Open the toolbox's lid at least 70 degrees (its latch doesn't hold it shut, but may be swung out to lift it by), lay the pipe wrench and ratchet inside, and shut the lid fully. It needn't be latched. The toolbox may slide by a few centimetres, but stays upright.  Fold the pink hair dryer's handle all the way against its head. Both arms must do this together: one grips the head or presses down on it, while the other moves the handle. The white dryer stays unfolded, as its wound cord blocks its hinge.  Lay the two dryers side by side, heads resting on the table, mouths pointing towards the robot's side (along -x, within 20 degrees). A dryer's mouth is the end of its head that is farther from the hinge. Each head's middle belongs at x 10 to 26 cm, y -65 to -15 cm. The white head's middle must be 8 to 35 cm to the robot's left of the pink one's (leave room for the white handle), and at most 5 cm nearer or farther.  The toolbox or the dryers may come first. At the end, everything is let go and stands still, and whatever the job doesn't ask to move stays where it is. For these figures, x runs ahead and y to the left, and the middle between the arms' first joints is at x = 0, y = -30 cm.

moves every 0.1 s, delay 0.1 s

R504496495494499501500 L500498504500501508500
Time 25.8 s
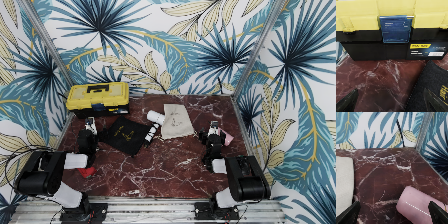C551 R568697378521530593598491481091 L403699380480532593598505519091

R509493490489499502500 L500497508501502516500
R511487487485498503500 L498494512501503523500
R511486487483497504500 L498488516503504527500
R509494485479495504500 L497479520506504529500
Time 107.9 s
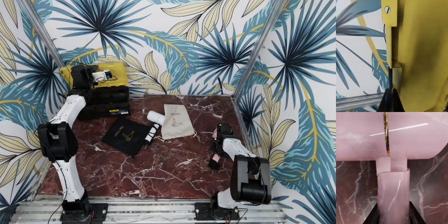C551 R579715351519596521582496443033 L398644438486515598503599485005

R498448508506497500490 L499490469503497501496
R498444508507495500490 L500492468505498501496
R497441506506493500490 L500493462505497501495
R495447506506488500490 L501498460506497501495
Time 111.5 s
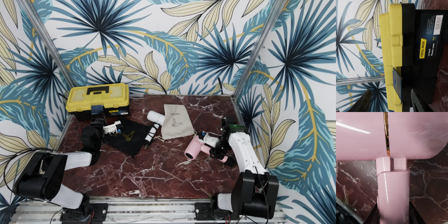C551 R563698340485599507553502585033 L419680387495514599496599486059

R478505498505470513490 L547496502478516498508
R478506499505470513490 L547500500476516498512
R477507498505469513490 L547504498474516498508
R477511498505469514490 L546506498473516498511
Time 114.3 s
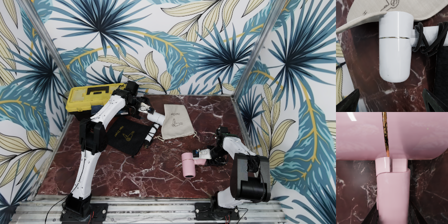C551 R556718338470595500497499600061 L473701409548584524463544418088

R493499497499499504500 L502501493496501498500
R493498496499500504500 L503501495496501498500
R493498495499500504500 L503501495497501498500
R493497495498499504500 L502501496497501498500
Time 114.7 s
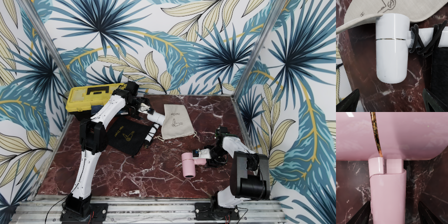C551 R556719339470595500497499600062 L473701408548585523463543418088

R493497495498499504500 L502501496497501498500
R493496496498500504500 L502501496497500498500
R493496496498500504500 L502501496497500498500
R493496496498499504500 L502501496497500498500
R494496496498500504500 L502501496497500498500
R494496496498500504500 L502501496497500498500
R493496496498500504500 L502501496497500498500
R493496496498499504500 L501501496497500498500
R494496496498499504500 L501501496497500498500
R494496496498500504500 L501501496497500498500
R493496496498500504500 L502501496497500498500
R493496496498500504500 L502501496497500498500
R494496496498500504500 L510514498498502497500
R494496496498500504500 L518526500500503496500
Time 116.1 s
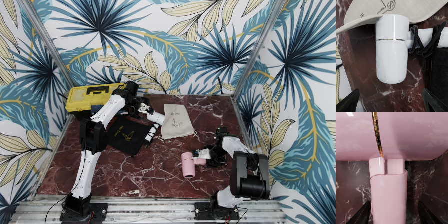C551 R556719339469595500497499600062 L473700408549584523463543418088

R494496496498500504500 L518529501500503496500
R493496496498499504500 L523535502501503496500
R493496495498499504500 L527533505502503495500
R494497496498500503500 L526531508502502495500
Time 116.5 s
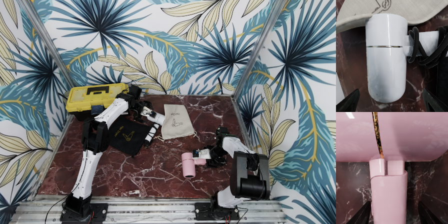C551 R556719339469595500497499600062 L478710408551584522461545419088

R495497496498500503500 L525529509501501496500
R496497496 L517519506500500496500
R496497496 L510509505500499497500
R496497496 L506509500498499498460
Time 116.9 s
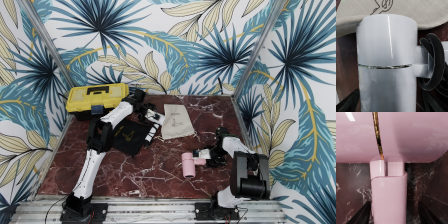C551 R555719339468595500497499600062 L483715411553581523461548422088

R495497496 L504510499498499499460
R496497496 L504509498498499499460
R497497496 L504509498497499499460
R497497497 L504509498497499499460
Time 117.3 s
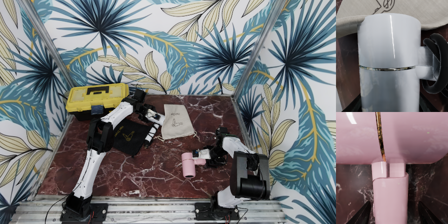C551 R555719338467595500497499600062 L483715411553581524461548422065

R497498497 L504509498497500499460
R505476498 L498495498497496499490
R513454498 L493481499497493499490
R516444501498504501500 L488467498498490499490
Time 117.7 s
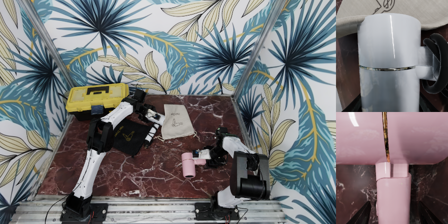C551 R557715338467594498497501600062 L483715411553581524461548421065

R516444501497508500500 L484452498498487499490
R507463494493511500491 L485438494499489498490
R503479490489513501491 L487424494503491496490
R500490490491510500495 L492428499505494494490
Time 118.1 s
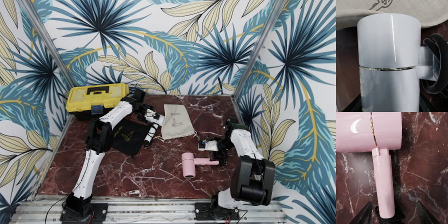C551 R561702341467594500506502600053 L479713409548585523465542416065

R501491494492512500500 L494421499508495493490
R502493497494510499500 L496433500507496493490
R503493500494512499495 L496430498507497493490
R503494502493514498495 L495423497508497493490
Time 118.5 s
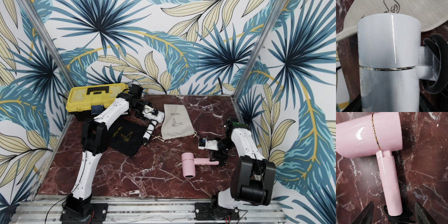C551 R561701340467594498515507599051 L478703408549584525467544416065

R503495502494512498500 L496427499508497493490
R503495502494513498500 L496417499510497492490
R503496500496509498500 L497425500510498492490
R503496500496507498500 L498433499509498492490
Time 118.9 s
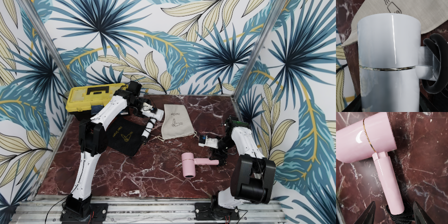C551 R561700341466594498525511596049 L477694407549583527468545417065

R504496502495510498494 L495431491509495492490
R504496503493514498494 L493426483509492492490
R504496503494512497500 L494431485509492492490
R504496502494512497500 L496428488511492492490
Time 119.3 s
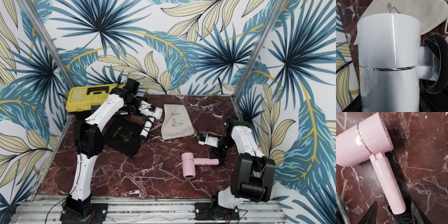C551 R561700342466594497534515593043 L474687402548583529471546416065

R504496502493515497494 L495443483510487492490
R505496504492519497494 L492460471508481493490
R505496504492517497500 L493467471507481494490
R505496504492519497494 L497463474509479493490
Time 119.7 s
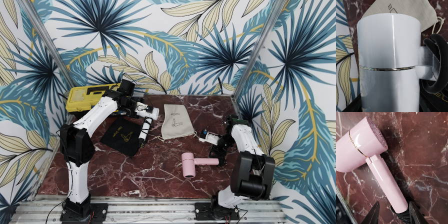C551 R562700343467594496547520586038 L470684391542585533480544412065

R504496504491520497494 L498459480513476491490
R504496503492518497500 L496461485513478491490
R504497504491519497494 L494463481512477491490
R505497504491520496494 L494463482512475491490
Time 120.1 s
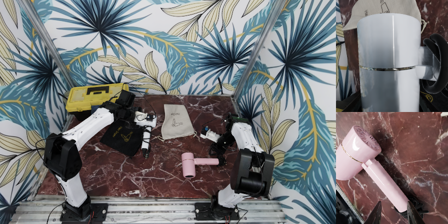C551 R562700344467594495560526576029 L468684380534585541494545411065

R504497504492518496500 L494466485512477491490
R505497504492519496494 L494467481511475491490
R504497505491521497494 L494469481512473491490
R504497504492517497500 L495469487512476491490
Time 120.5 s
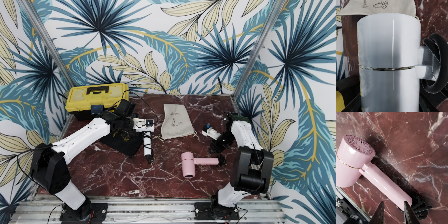C551 R563700345467594494573530561021 L465685369523585547510546412065

R504498505491519497494 L494471484512474491490
R504498505491521496495 L493473483511471491490
R504499506490524496492 L491478477511467491490
R505499507489526496494 L492480474510466491490
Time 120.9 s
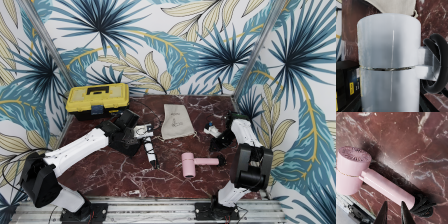C551 R563700347467594492583533544014 L464686359512584553526549417065

R505501507488527496494 L490483475510464491490
R505503508488527496500 L487485477510462492490
R504510506489526496493 L486487479510461492490
R504516506490524496495 L486488479510461493490
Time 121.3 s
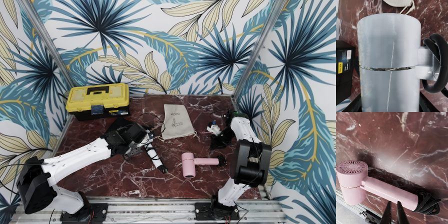C551 R563702349466593489592535519000 L463688348497583555546550427065

R504525506494517496500 L486491479510461493490
R504533504496511497500 L487494479509461495490
R503539501498506498500 L489495480509461495490
R504540503500503498500 L490492480510462495490
